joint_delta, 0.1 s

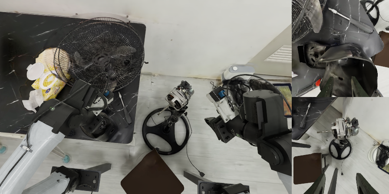R joints 20 73 81 -70 -9 -17, 263 -184 264, 39 32 -86, 64 -77 1, 50. L joints -21 78 68 -70 -1 17, 243 224 165, 17 -4 -98, -59 -80 -7, 31. Camera 134 23 820, 30 3 -95, 9 -100 0

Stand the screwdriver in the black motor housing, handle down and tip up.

L475542581465465603499
